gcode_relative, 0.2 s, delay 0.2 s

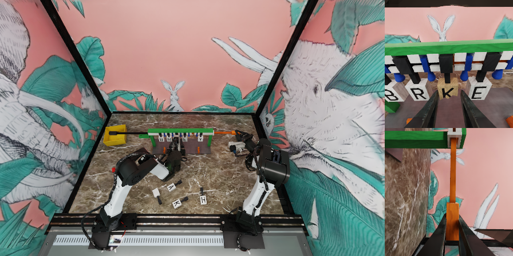R 449 -328 159, 84 55 -1, 2 0 100, 18. L 424 27 99, 100 1 -8, 1 -100 -2, 41. Camera -118 -55 897, 63 -1 -78, 0 -100 1

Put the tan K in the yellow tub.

T1 G91 G1 X0.0 Y0.0 Z0.0 A0.0 B0.0 C0.0 S14.5
T2 G91 G1 X1.3 Y-0.3 Z-0.3 A-0.2 B-0.1 C0.2 S40.8
